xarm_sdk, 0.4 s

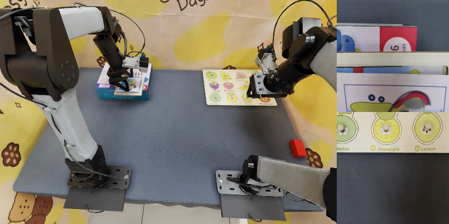R 252 -267 158, 33 2 -94, 6 -100 0, 46. L 347 190 100, -7 -24 -97, -100 -1 7, 81. Camera -88 3 558, 54 4 -84, 5 -100 -1
right.set_servo_cartesian([251.6, -267.2, 158.0, 179.8, -19.4, 3.3])
right.set_gripper_position(427)
left.set_servo_cartesian([347.1, 190.4, 100.3, 175.6, -13.7, -88.4])
left.set_gripper_position(747)

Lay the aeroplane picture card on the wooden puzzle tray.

right.set_servo_cartesian([251.6, -267.1, 158.0, 179.9, -19.4, 3.4])
right.set_gripper_position(428)
left.set_servo_cartesian([354.9, 188.3, 113.7, 178.8, -14.7, -89.8])
left.set_gripper_position(714)
